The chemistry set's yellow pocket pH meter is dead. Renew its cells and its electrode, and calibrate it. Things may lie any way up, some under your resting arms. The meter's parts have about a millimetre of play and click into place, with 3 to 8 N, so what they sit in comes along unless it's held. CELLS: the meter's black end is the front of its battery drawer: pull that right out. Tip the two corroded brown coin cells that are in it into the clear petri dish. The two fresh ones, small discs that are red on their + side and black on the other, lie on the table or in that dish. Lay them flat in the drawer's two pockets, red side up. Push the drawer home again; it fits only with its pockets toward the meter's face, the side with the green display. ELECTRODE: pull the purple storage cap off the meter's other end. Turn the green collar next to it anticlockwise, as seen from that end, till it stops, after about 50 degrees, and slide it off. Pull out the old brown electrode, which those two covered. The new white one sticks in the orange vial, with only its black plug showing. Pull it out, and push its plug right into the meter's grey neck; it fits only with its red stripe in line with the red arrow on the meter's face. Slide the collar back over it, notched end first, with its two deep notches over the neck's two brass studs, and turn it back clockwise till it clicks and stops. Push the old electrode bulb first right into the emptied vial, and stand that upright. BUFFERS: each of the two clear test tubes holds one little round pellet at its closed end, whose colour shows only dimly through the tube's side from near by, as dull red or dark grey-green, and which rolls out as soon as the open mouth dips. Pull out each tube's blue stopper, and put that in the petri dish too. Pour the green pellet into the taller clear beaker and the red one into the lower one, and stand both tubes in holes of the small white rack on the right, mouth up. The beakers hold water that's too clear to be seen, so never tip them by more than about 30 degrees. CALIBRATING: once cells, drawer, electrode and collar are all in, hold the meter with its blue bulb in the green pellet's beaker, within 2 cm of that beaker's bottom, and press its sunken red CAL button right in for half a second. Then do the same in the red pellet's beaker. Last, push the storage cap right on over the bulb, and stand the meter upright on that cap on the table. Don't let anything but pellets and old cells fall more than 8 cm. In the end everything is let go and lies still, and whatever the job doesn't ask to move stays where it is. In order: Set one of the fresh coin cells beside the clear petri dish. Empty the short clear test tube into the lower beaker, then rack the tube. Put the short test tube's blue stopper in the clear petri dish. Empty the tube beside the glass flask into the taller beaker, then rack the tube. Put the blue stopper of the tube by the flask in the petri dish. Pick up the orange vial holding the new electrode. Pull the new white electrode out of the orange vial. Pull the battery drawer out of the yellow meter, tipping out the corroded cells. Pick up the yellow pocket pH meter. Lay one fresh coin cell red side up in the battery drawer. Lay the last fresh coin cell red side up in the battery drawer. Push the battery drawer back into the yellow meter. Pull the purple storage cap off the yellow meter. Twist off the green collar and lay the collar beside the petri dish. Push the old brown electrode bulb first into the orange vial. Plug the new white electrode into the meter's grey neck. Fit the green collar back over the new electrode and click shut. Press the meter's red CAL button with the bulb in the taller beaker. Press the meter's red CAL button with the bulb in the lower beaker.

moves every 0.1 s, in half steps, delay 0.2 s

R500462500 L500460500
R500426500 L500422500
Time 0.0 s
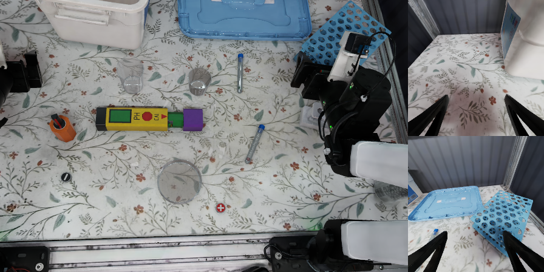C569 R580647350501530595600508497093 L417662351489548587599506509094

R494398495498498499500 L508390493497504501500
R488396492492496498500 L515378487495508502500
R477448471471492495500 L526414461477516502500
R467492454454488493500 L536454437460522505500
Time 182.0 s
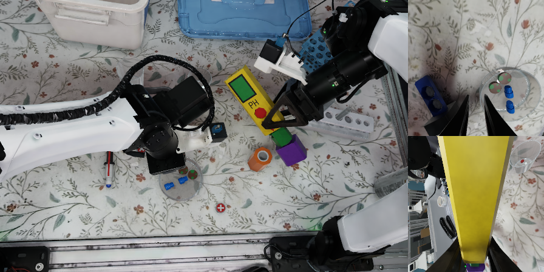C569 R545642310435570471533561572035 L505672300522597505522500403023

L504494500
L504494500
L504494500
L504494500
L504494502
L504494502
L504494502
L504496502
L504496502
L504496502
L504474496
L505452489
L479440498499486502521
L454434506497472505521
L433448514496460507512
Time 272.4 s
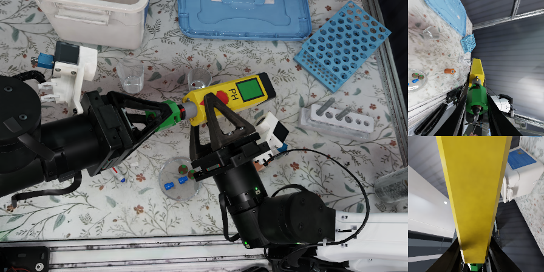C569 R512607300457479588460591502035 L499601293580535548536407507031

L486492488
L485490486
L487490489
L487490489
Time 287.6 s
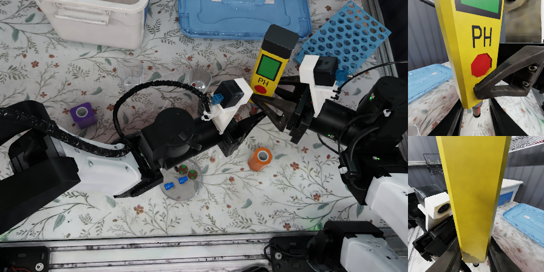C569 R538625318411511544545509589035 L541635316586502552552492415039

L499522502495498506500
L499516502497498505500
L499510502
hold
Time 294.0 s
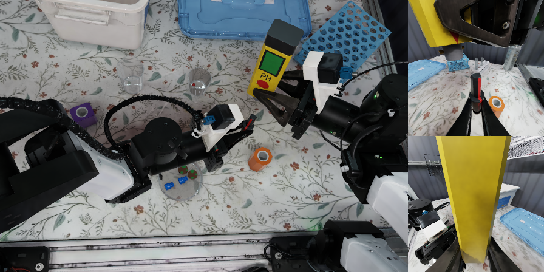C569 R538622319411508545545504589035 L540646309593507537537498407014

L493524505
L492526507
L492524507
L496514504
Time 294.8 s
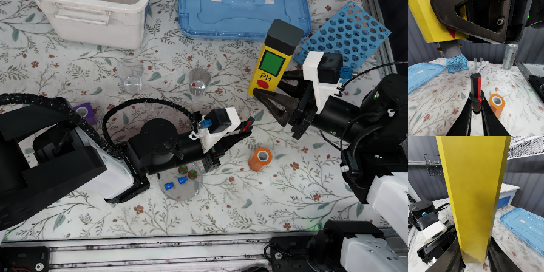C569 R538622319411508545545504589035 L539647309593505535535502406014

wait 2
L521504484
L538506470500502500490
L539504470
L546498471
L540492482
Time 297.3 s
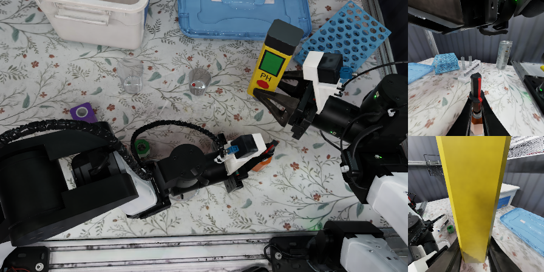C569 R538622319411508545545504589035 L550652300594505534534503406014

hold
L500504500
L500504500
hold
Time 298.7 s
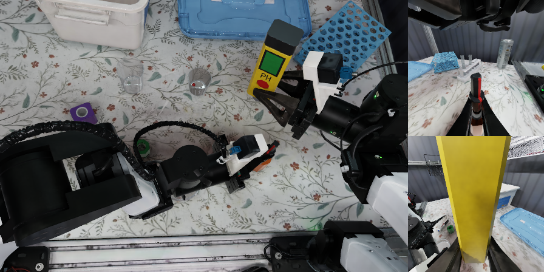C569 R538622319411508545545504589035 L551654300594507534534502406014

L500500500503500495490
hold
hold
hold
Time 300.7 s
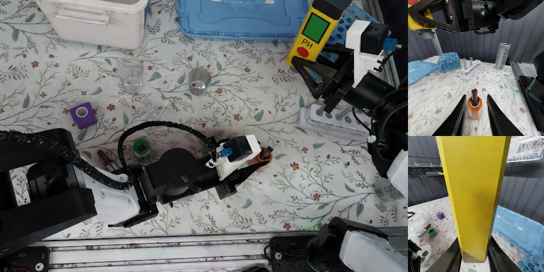C569 R556616333421509561562502579035 L545645296592512537537501407033

R558480540496514500490 L475514492478484545500
R557478542497514501490 L480504495480486541500
R536482527497508501490 L482490496477484542500
R515492510 L481488493474482547500
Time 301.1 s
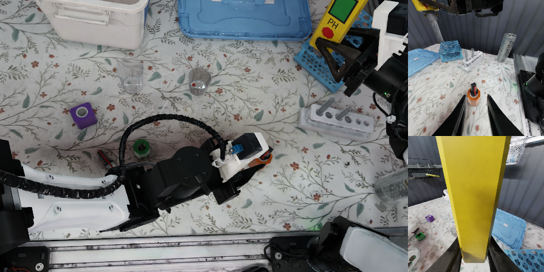C569 R566613340428510568569502572035 L543644294586530540543499410033

R502496501 L482486491471480553500
L480490490470478556500
R502496501 L475500492469478558500
R502496501 L470510494467478562500
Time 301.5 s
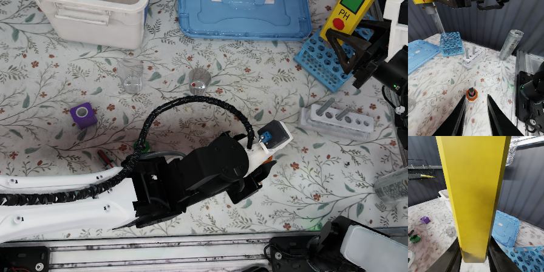C569 R569612342430510570571502571035 L546638294578547542549497413033

R502496501 L470532498463478564500
L467550499462478568500
L461562498461478570500
L455560500461480570500
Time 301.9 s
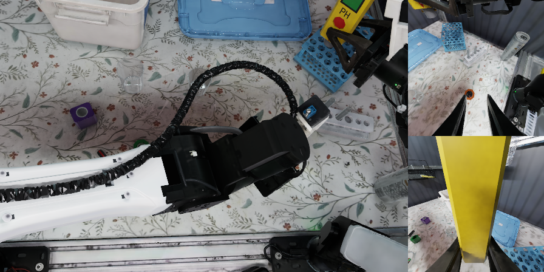C569 R569612342430510570571503571035 L551630295565564540557494418033

L451564505460482567500
L445568502462484564500
L436564499466486555500
L430560497472490547500
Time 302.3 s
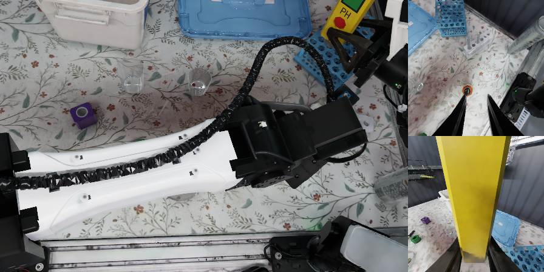C569 R570612342430510570571504570035 L556633297547582533564495423033

L433548491479492539500
L445538493483494530500
L454534497486494524500
L457534501487496522500
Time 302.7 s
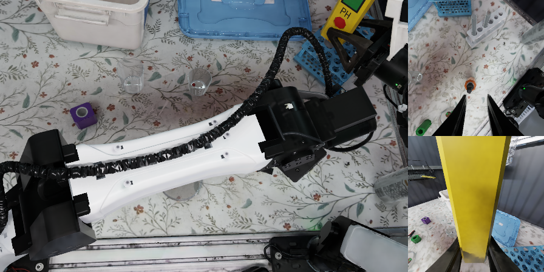C569 R570612342429510570571504571035 L554639298533590527567497426033

L461534503487496522500
L462530504488496521500
L462524499490496520500
L460520496490496520500
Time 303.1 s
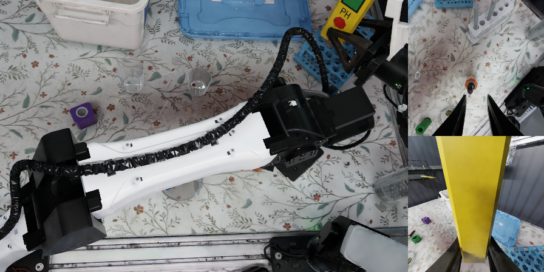C569 R569612342429510570571504571035 L553643298529593524568497427033

L462516497491496518500
L463514497492496516500
L462516497492496516500
L462516497492498516500
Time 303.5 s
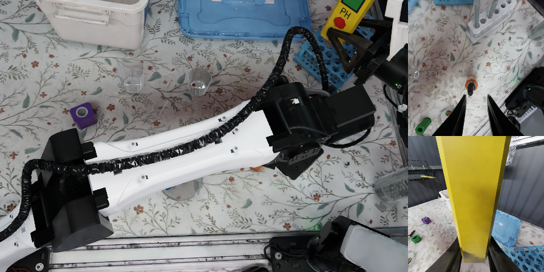C569 R569612342429510570571504571035 L553643299528593523568498427033

L464516496493498514500
L470514496494498513500
L479510494497500510500
L485508495498500508500
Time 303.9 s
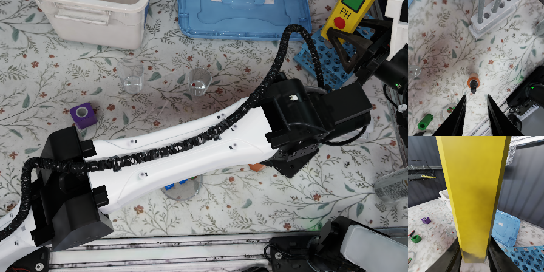C569 R569612342429510570571504571035 L550644299525594522569498428033

L491506496
L496504498
hold
hold
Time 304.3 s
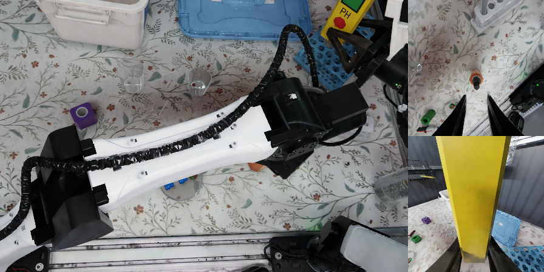C569 R569612342429510570571504571035 L548645298521596520570500428033

hold
L507518504
L511536510
L514546512
L520546514
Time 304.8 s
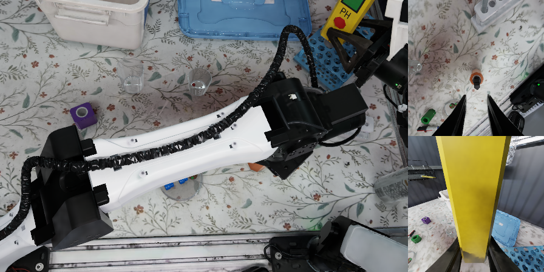C569 R569612342429510570571504571035 L548646298520596520570500428033

L521534515503500495500
L521520517504500493500
L517508515504500493467
L513502513504500493467
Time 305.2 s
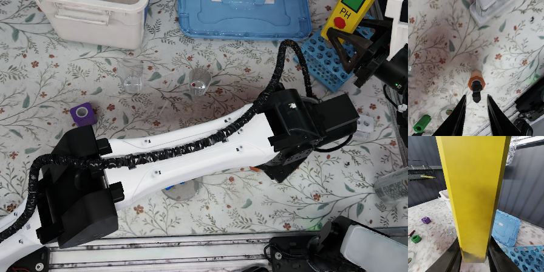C569 R569612342429510570571504571035 L548654298518597519570501428033

L510500512503500495487
L510500512503500495489
L510500512503500495489
L510500512503500495489
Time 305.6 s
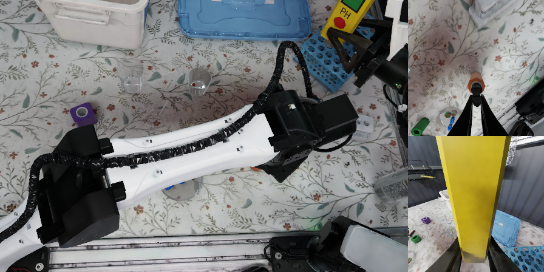C569 R569612342429510570571504571035 L549654299519596519570501428012

L502514505500500500490
L494530499497500505490
L484548492494502513490
L475564488491502518490
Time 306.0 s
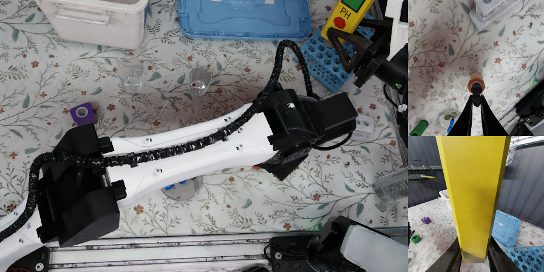C569 R569612342429510570571503571035 L550655300520596520570500429012

L464572482488502523490
L458580477487502527490
L452586476486502529490
L448594474484502532490
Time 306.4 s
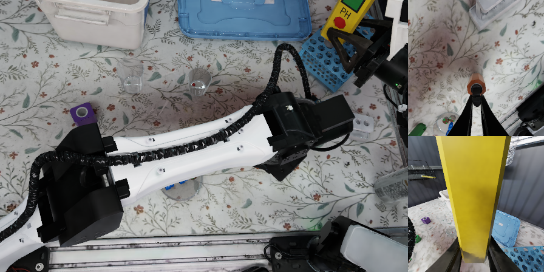C569 R569612342429510570571503571035 L550657300520596520570500429012

L449594472484502532490
L451592473484502532490
L464566482488502523490
L480540490493502514490
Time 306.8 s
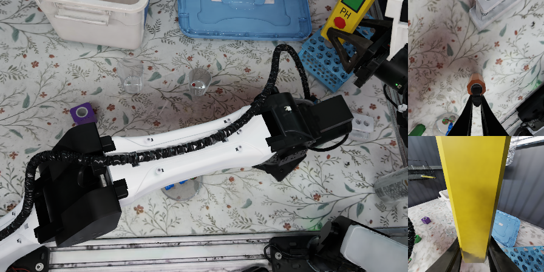C569 R569612342429510570571503571035 L550657300521596520570500429012

L491518496496502507490
L502498501500500500490
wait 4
L501500503500500500525
L499500502500500500525
L500498500500502500519
L502492501
L503490499
L503490499
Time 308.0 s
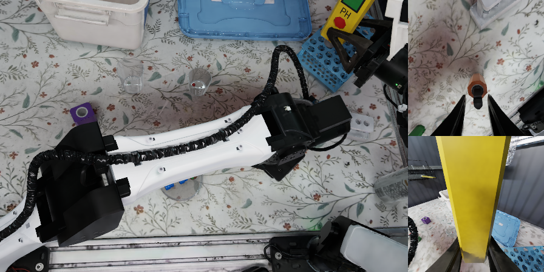C569 R569612342429510570571503571035 L550658300520596520570500429036

L499466493
L497442487
L479432483503492499500
L457438479504482502500
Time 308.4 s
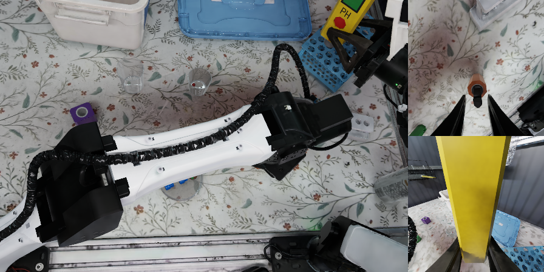C569 R569612342429510570571503571035 L550656301521596520570500428036

L427454475504464504500
L415448473511454501500
L417444474515446496500
L426446479518442491500
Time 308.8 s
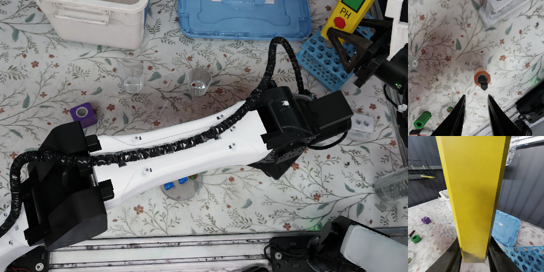C569 R569612342429510570571503571035 L543652299516596522576502435036

L429458485521440490500
L427472486521438490500
L424480487520438492500
L425482485520438492500
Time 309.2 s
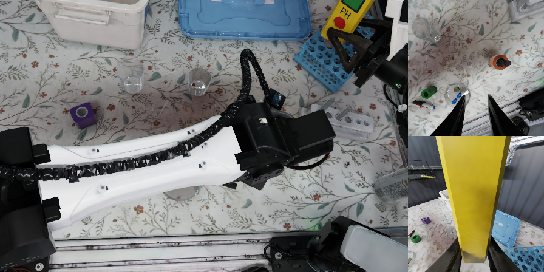C569 R569612342429510570571503571035 L531648295508595531590507456036

L424484487522438491500
L421490488521438493500
L417496488521438493500
L414500489521438495500
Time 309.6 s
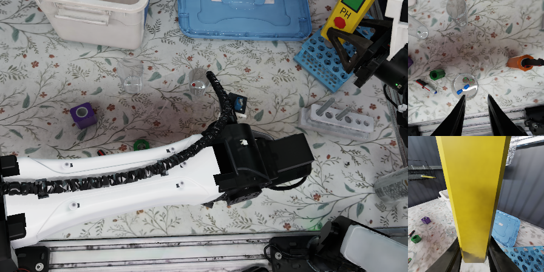C569 R569612342429510570571503571035 L519648292499592538598508483036

L410506489521438497500
L410510489521440497500
L403516492521440497500
L398518494521440499500
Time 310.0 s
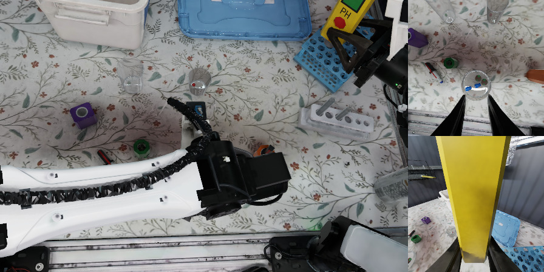C569 R569612342429510570571503571035 L508652290488590543599507513036

L425506498519456498500
L426506501519456498500
L420514500519456498500
L424510500515462501500
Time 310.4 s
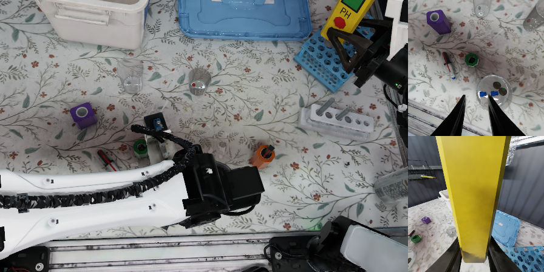C569 R569612342429510570571503571035 L497657288477587543593506537036

L427512504515464501500
L434508507515466501500
L430510506514468503500
L436508504514472503500
